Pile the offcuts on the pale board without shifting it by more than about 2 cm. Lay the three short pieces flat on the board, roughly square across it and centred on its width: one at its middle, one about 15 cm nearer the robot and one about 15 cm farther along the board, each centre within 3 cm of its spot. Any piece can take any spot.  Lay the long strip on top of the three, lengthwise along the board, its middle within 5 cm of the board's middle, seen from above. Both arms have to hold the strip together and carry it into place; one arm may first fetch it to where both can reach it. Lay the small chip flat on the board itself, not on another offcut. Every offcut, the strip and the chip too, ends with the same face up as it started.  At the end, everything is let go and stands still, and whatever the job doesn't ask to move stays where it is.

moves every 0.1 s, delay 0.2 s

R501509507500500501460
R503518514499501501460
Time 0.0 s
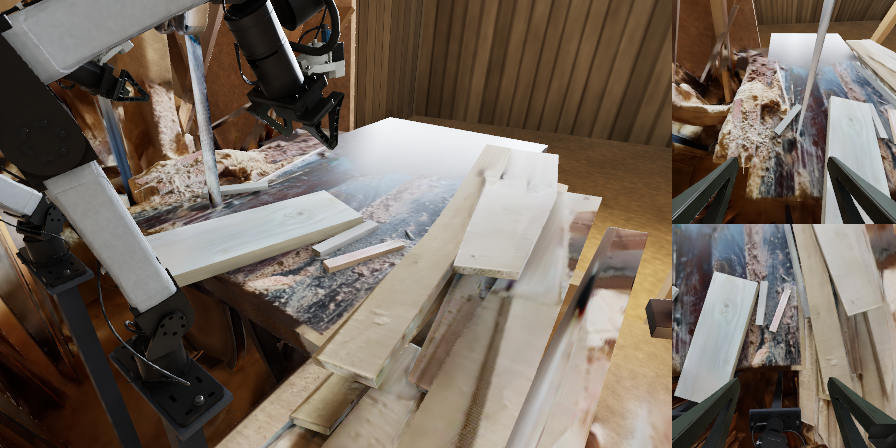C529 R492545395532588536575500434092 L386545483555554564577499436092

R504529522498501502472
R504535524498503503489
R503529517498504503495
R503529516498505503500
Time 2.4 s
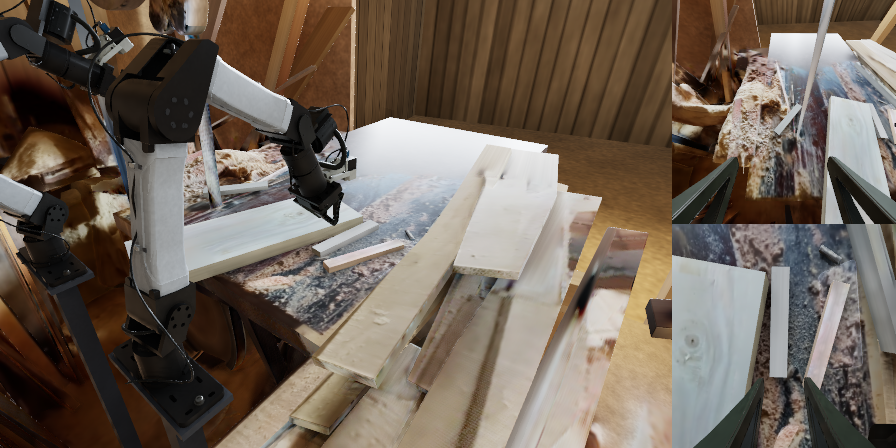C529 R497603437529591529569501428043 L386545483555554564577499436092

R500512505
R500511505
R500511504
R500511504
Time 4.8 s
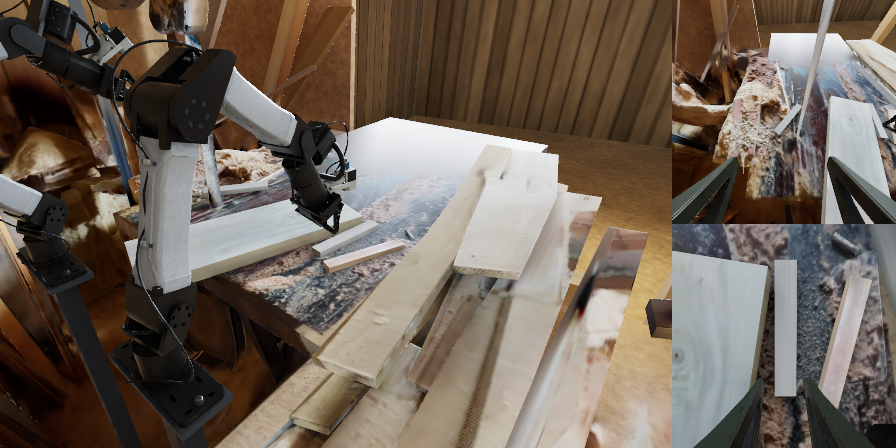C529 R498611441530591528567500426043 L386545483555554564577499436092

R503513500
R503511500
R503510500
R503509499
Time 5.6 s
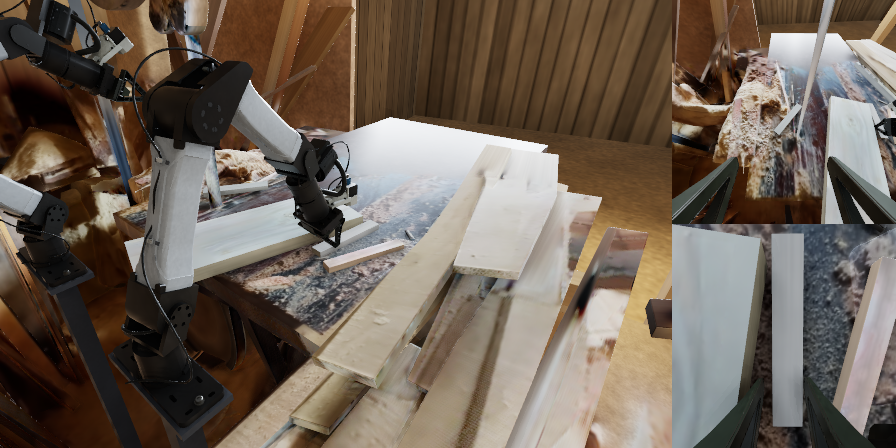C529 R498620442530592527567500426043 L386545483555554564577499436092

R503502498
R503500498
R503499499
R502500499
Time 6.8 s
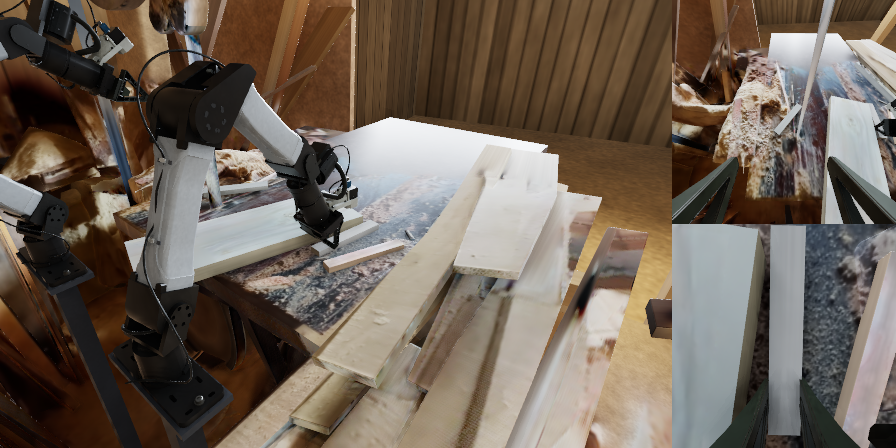C529 R499621442530592527567500426030 L386545483555554564577499436092

R503488497
R505476494
R506460492501497499490
R507444495504493497490
R500441505507485496490
R493442514509478496490
R484453515508474497490
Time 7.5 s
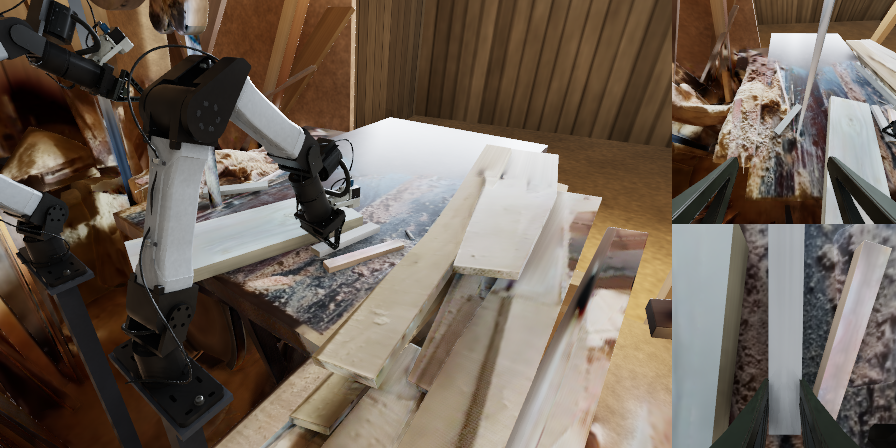C529 R499614436528593522569497428030 L386545483555554564577499436092

R478463514507472498490
R474470513506471498490
R469475511504470499490
R464481508503469500490
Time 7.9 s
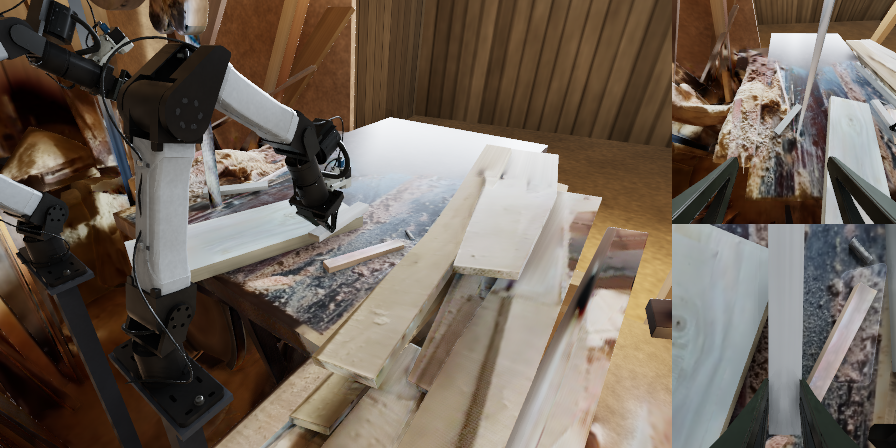C529 R496606438523592532584498446030 L386545483555554564577499436092

R461485508503469501490
R461486507503469501490
R461486508504469500490
R460486507504469500490
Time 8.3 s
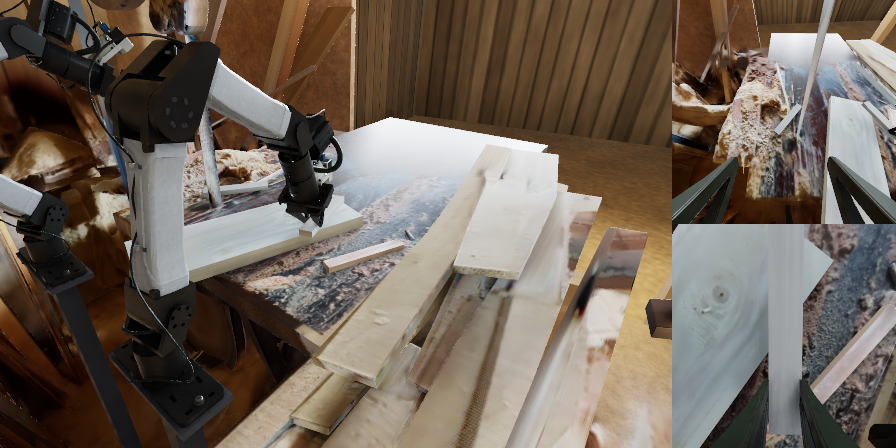C529 R487605439512593535596499471030 L386545483555554564577499436092

R459486507504469501490
R460487506504469501490
R460488506505469501490
R460489505505469501490
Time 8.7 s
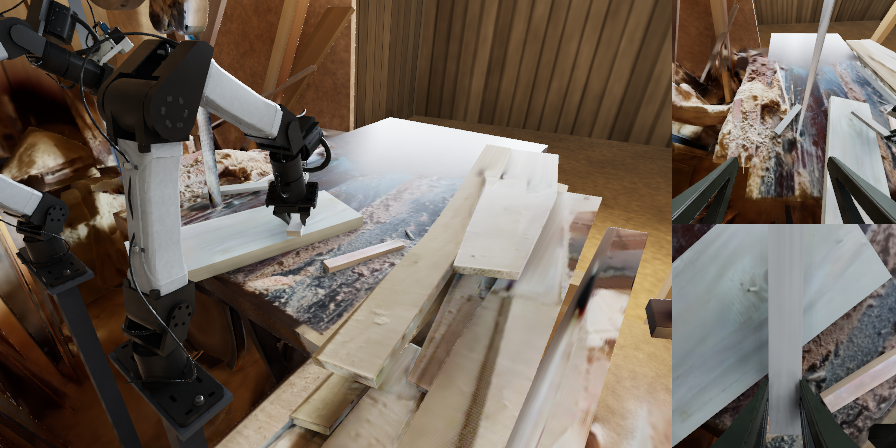C529 R478606440501593536600499498030 L386545483555554564577499436092

R459489505505469501490
R460491504505470501490
R460493504505470502490
R469493502505478502490
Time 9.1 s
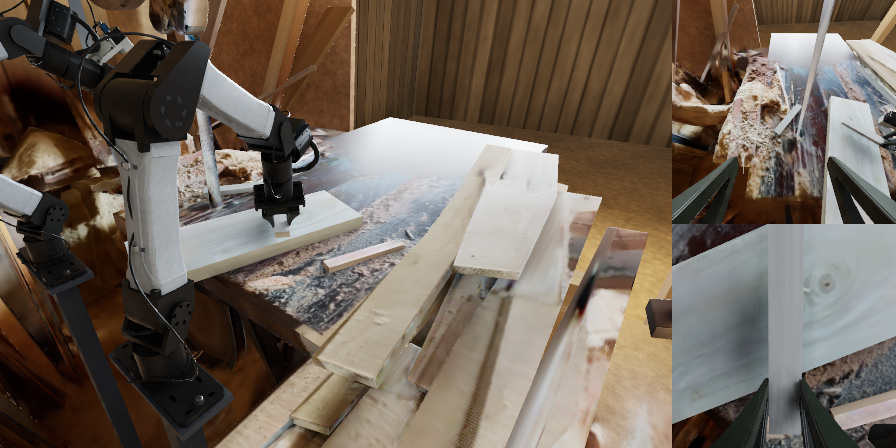C529 R468607440491593535597499526030 L386545483555554564577499436092

R473497503504480502490
R475500502503483503490
R476501503503484503490
R480505502502488503490
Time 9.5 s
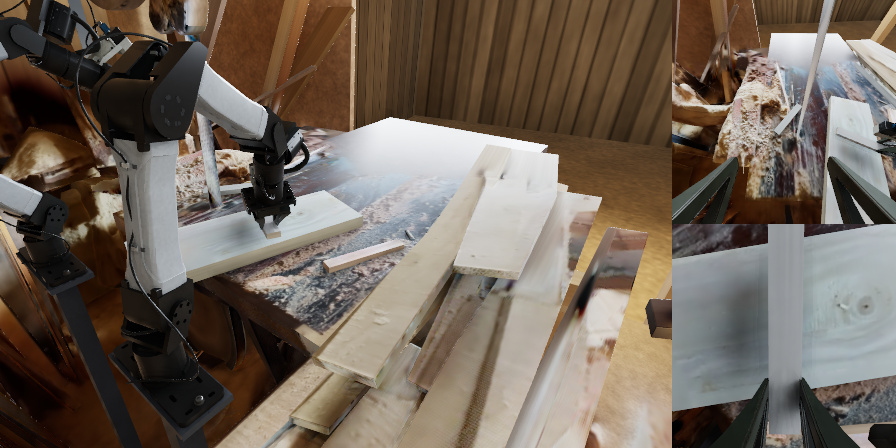C529 R462607440485593534590498544030 L386545483555554564577499436092

R484508502502491503490
R486507502502494503490
R487507502501495504490
R487506502501495504490
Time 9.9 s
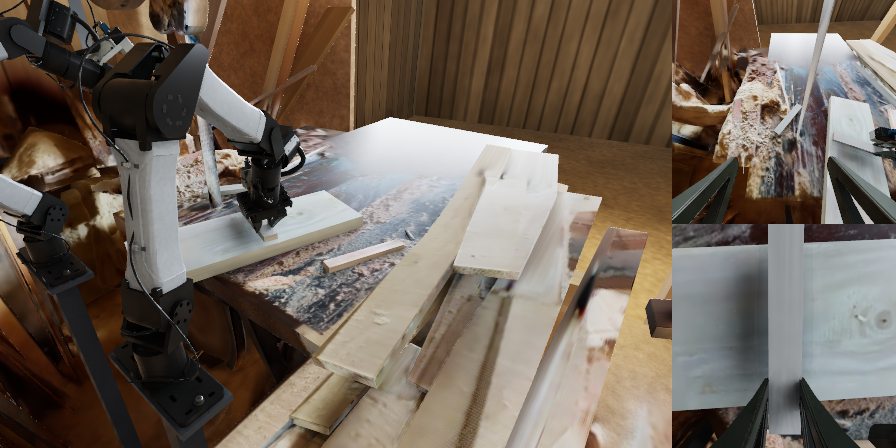C529 R460610440483593534586498551030 L386545483555554564577499436092

R488506502502495504490
R488504502502496504490
R488501501501496504490
R488501500500497503490
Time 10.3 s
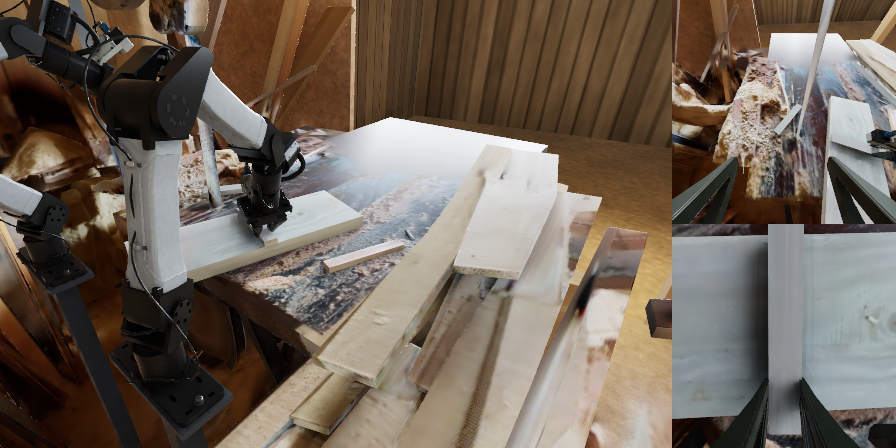C529 R459613441482592534585498552030 L386545483555554564577499436092

R489500500500497503490
R489500500500497503490
R489500500500497503490
R489500500500497503490
R491500500500497503490
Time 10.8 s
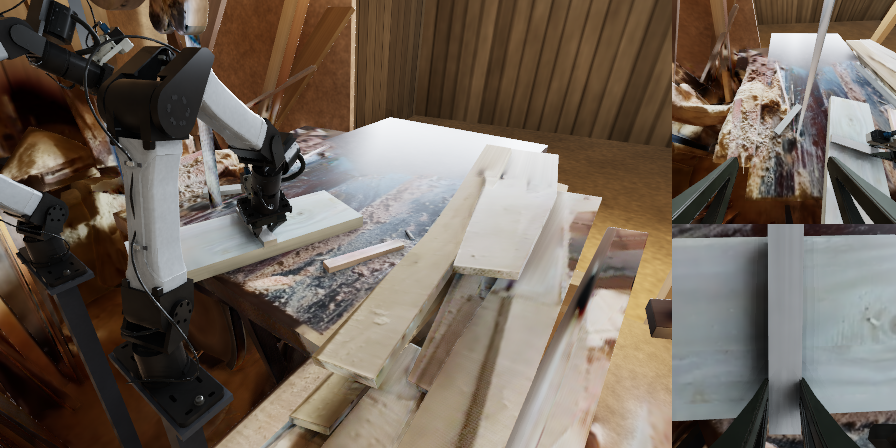C529 R459613441481592534585498552030 L386545483555554564577499436092

R494499500
R495499500
R496500500
R497500500
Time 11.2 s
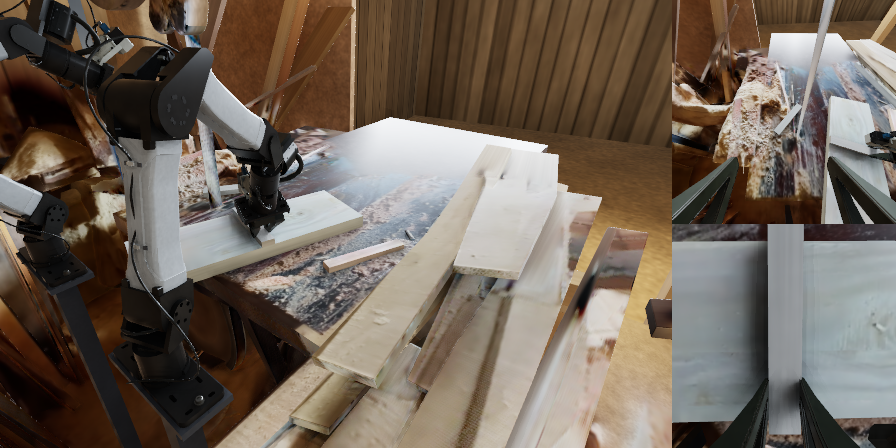C529 R458613441479592534584499554030 L386545483555554564577499436092

R497500500
R498500500
hold
hold
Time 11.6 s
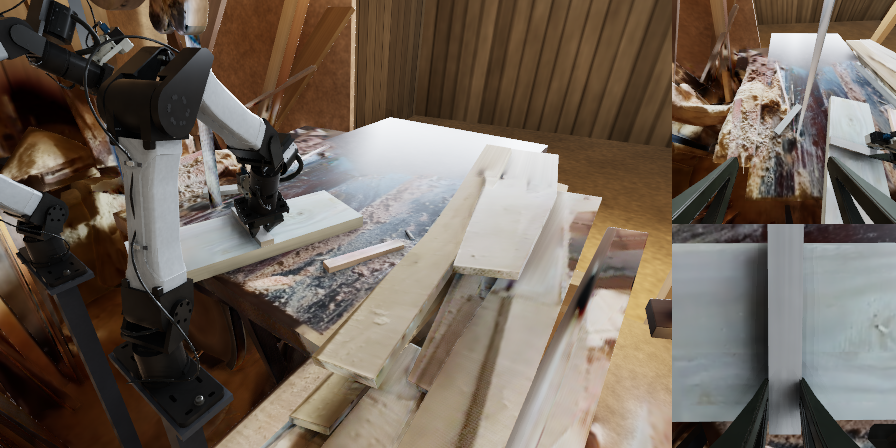C529 R457613441478592534584500554030 L386545483555554564577499436092

R499498500500500500538
R499497500500500500538
R502486499501501500529
R506475498
R515462500503504497500
R523449505506507495500
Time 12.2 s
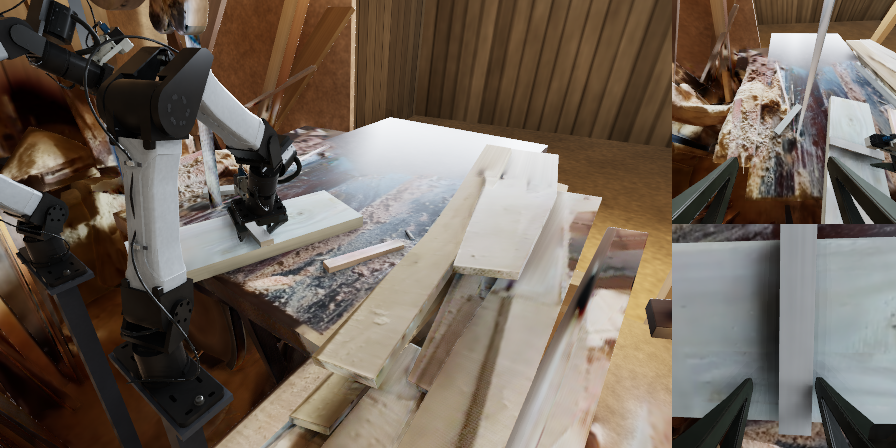C529 R454613438474592529583506555067 L386545483555554564577499436092

R536451514509514493500
R546461517509521493500
R550474515506526494500
R553481513504528493500
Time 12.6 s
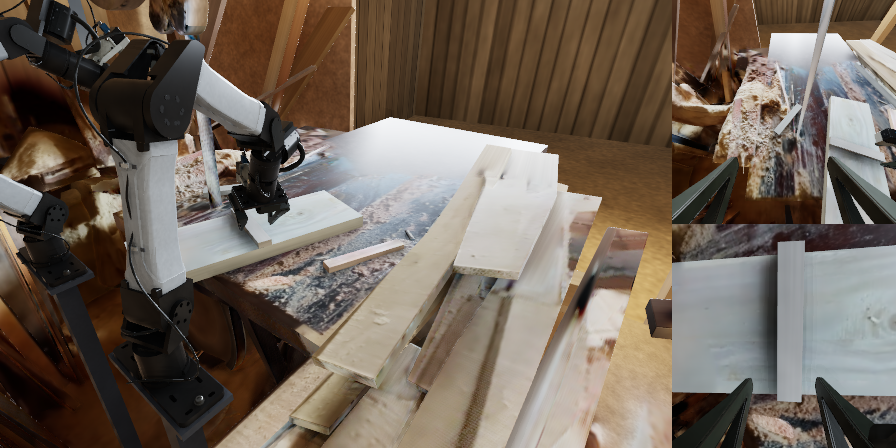C529 R459604439476592532587505549067 L386545483555554564577499436092

R554485515503530493500
R555490514502530493500
R556494513501531494500
R557494511501531494500
